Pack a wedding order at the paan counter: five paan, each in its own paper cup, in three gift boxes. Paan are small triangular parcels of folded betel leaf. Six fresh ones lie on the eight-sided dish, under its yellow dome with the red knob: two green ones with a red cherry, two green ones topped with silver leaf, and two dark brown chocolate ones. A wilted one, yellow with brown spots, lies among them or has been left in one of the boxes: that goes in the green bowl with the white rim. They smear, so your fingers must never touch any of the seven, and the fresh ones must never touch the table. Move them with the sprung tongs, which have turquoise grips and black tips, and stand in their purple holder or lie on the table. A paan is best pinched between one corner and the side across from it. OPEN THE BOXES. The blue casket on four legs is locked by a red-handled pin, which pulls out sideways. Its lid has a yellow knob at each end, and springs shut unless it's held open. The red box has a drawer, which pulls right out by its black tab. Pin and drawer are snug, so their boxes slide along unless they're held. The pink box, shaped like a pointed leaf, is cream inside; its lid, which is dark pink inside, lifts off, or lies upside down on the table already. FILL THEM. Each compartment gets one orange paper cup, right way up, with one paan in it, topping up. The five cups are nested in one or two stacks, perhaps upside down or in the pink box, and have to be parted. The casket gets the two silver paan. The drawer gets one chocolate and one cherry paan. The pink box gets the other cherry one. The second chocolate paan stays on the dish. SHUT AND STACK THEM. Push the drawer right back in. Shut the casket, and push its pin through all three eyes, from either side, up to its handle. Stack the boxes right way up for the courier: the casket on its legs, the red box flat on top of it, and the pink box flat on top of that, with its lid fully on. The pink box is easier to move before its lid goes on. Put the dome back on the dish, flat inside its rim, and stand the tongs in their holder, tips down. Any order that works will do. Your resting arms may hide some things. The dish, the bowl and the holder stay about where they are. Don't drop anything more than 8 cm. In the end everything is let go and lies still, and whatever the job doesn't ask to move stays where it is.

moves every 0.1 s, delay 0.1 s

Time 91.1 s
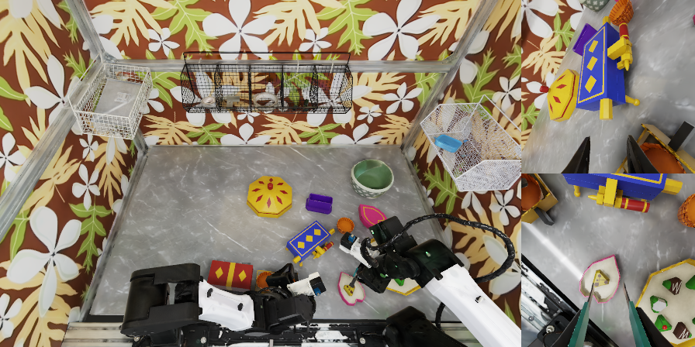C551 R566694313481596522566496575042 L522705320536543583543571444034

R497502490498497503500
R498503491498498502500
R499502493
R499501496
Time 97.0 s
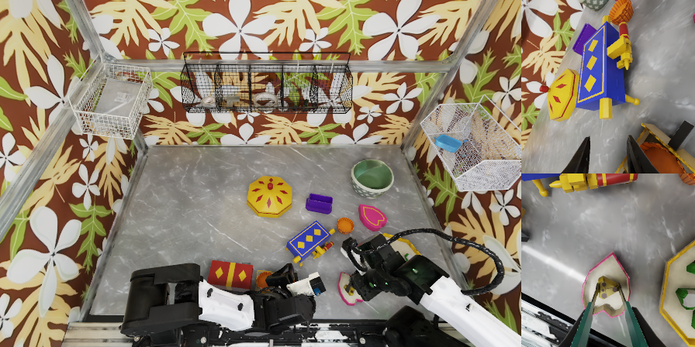C551 R565705311486595526586498551035 L522706320536543583543571444034

R501487498499500499500
R501484498498500499500
R502483497497500498500
R501477499498500499500
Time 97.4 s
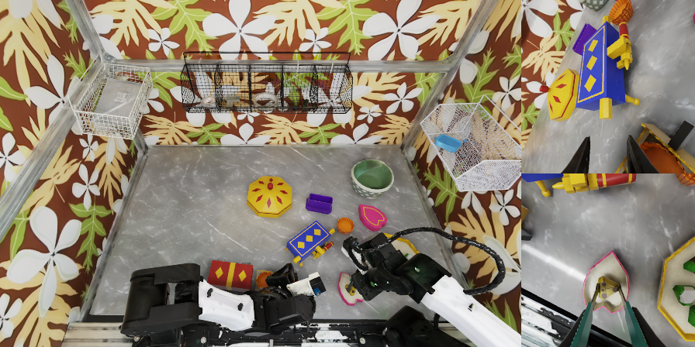C551 R566703310487596526586498551035 L522706320536543583543571444034

R500473499499499500500
R504468516503503501500
R509467532506507502500
R516470548507513501500
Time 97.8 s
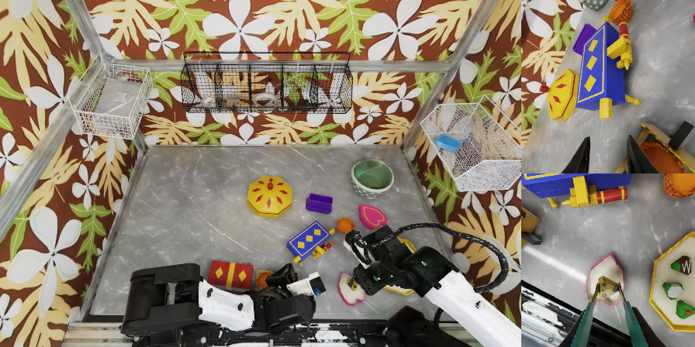C551 R566695313487595528587498549035 L522706320536543583543571444034

R518472556508514502500
R517473563510514502500
R517474567511515503500
R517475568512515502500
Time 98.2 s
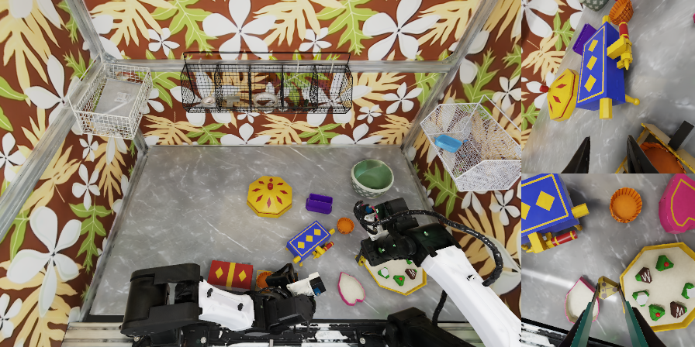C551 R574690330494594533595495531035 L522706320536543583543571444034

R519475570513516502500
R521476570513517502500
R523477571513519502500
R524478571513521502500
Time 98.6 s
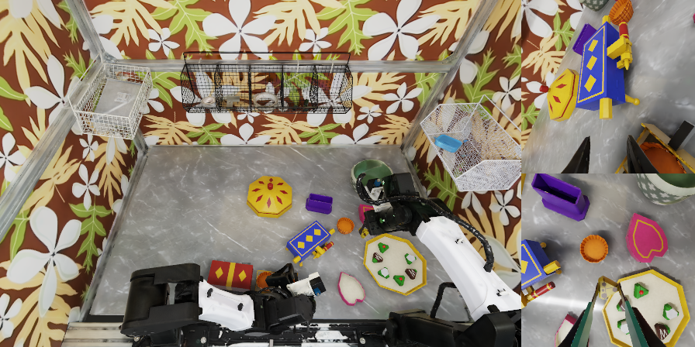C551 R580686349499592540599495515035 L522706320536543583543571444034

R524479571513521501500
R525480571513522501500
R527481571512522501500
R528483571513523501500
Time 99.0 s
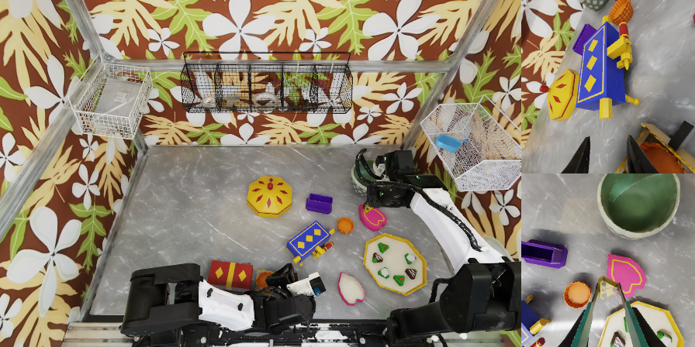C551 R587683370507588546600495496035 L522706320536543583543571444034

R529484571513523501500
R528489570513523501500
R528493571513522501500
R523504558512517501500
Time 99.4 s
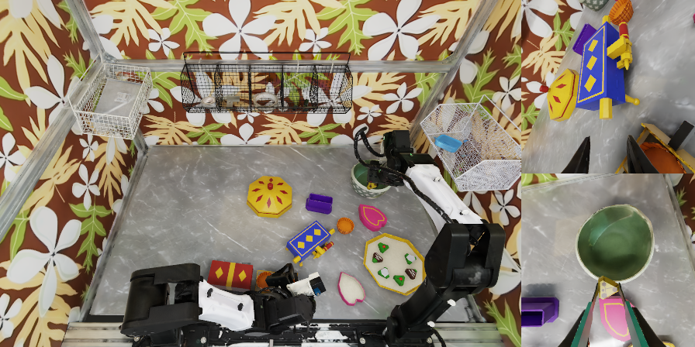C551 R595683391516584551597496476035 L522706320536543583543571444034

R518513544510513500500
R513521529507508500500
R510525524506506500500
R509528518505504500500
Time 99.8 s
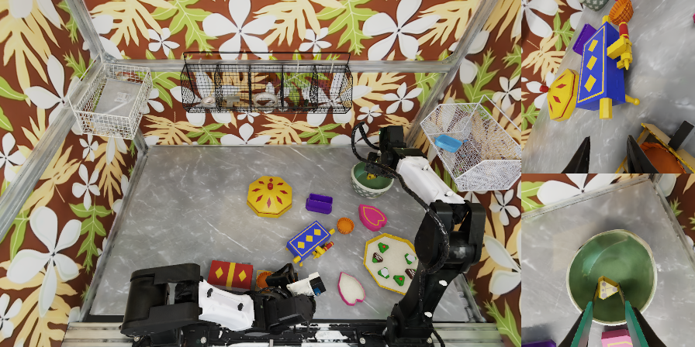C551 R599689402521582554594498466035 L522706320536543583543571444034

R509529513503504500500
R508526510502503500500
R507521510501503500500
R506513508502503500500
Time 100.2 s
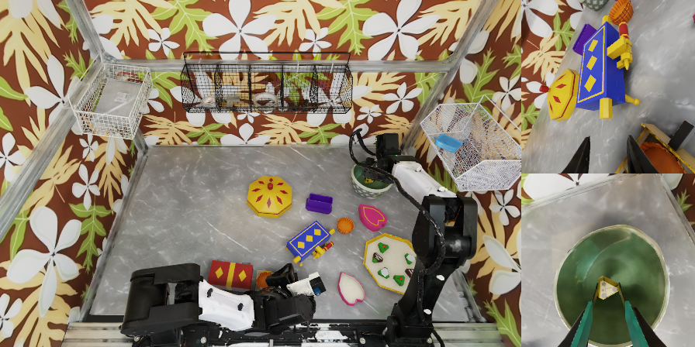C551 R600698404521582554594498465035 L522706320536543583543571444034

R505508507502503500500
R505505505502503500500
R505503505502503500500
R504504504501503500514
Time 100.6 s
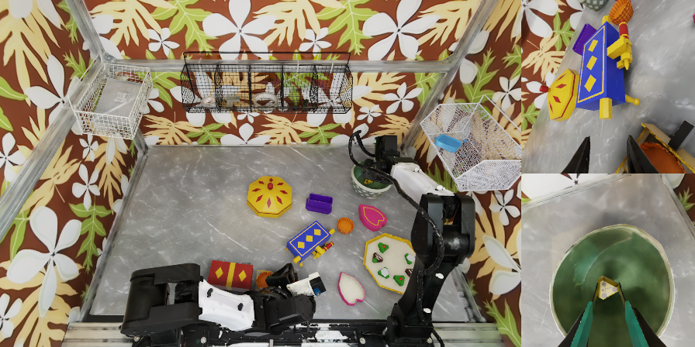C551 R600699405522581554594498465035 L522706320536543583543571444034

R505504503
R504504503500502500495
R503503502500502500492
R502500502501501500492
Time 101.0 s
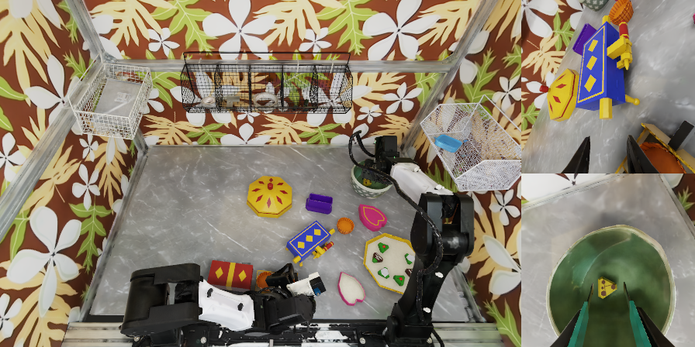C551 R601701406522581554593499464041 L522706320536543583543571444034

R500498502
R500497501
R500498500
hold
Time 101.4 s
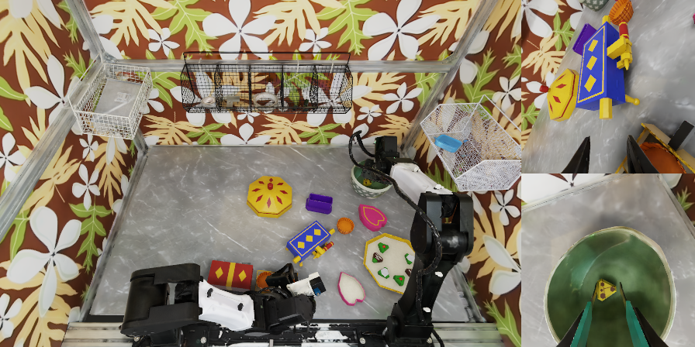C551 R602701406523581554593499463037 L522706320536543583543571444034

hold
R497487499
R495475498502499499500
R492474496501499499500
R490471495501499499500
R493466493
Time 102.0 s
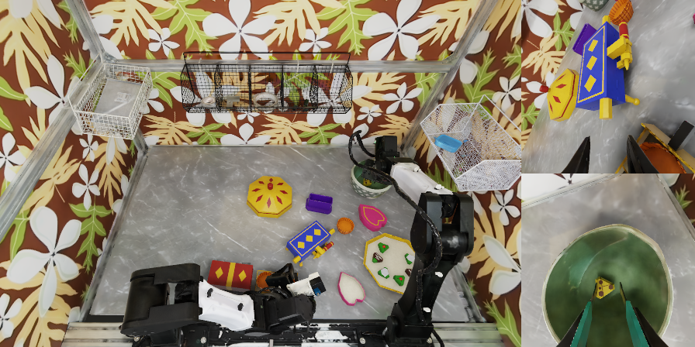C551 R602700405524582553593498462037 L522706320536543583543571444034

R494462491501500500500
R496459490
R496457491
R496457490
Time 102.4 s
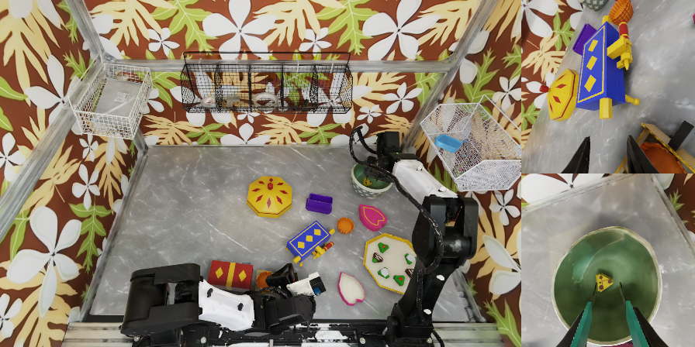C551 R601694403524582552592497462037 L522706320536543583543571444034

R496458489500500500500
R482462484
R468466480499498501500
R445473472498496501500
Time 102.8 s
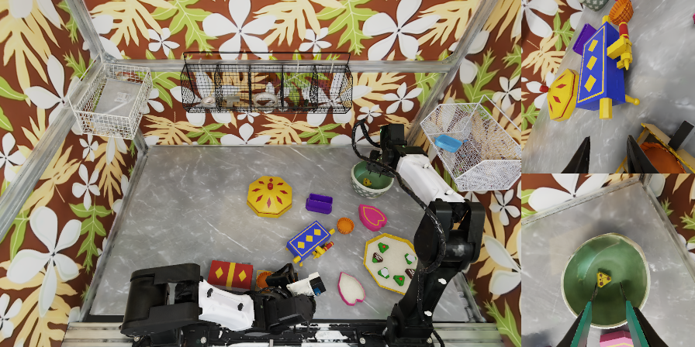C551 R600686402524582552592497461037 L522706320536543583543571444034

R429477468499495501500
R423486465499495501500
R423496463498496502500
R429511462497497501500
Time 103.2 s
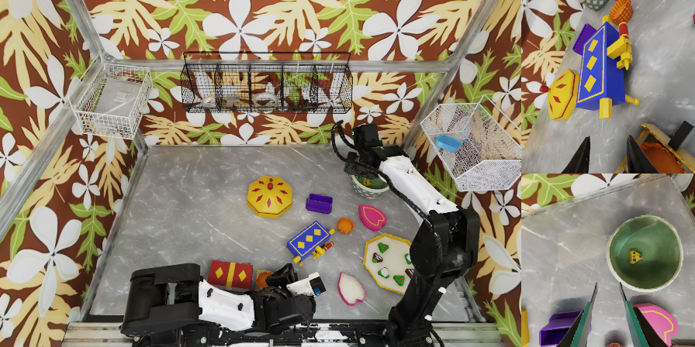C551 R576681395518582554595499470037 L522706320536543583543571444034

R433520463496497501500
R450521468496498500500
R465516477498498500500
R486509487
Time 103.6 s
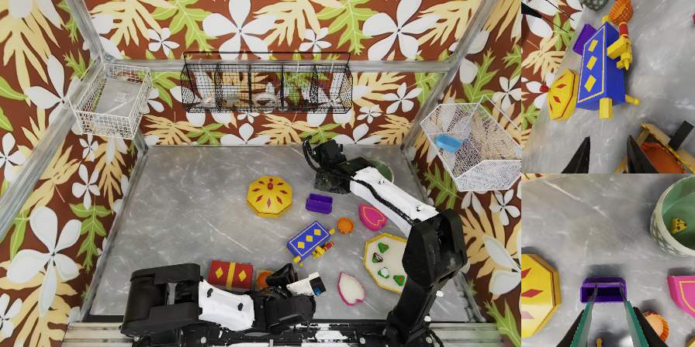C551 R552688384513585552597498478037 L522706320536543583543571444034

R498504494
R501499498
R501497499
R501498498
